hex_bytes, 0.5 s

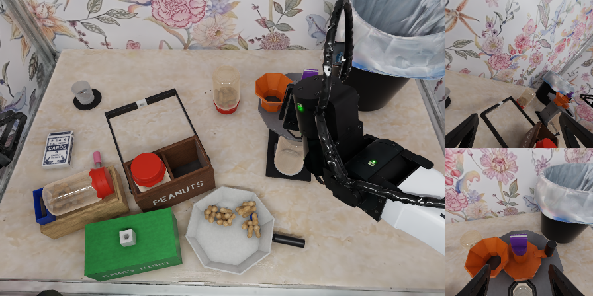R 153 430 370, 13 34 93, 98 7 -16, 66. L -384 449 330, 53 -7 85, 69 -55 -48, 92. Camera 710, -2 86 51, 100 2 0

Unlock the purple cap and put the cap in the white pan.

8A47F888C7F177B7EA7F280080080080080080009A
